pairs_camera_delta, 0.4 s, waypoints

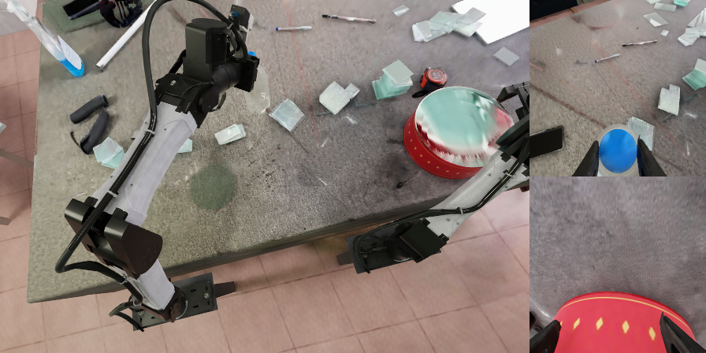R 667 -164 761, -5 21 98, 24 95 -20, 88. L -36 -266 628, 40 -55 74, 90 38 -21, 32. Camera 776, -9 -34 -94

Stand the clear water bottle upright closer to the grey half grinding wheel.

R: position x=-6 y=+6 z=-5 rotation rx=-1.2 ry=-1.0 rz=-0.1 grip=-1 | L: position x=-24 y=-47 z=+29 rotation rx=-1.0 ry=-1.2 rz=-4.9 grip=-18
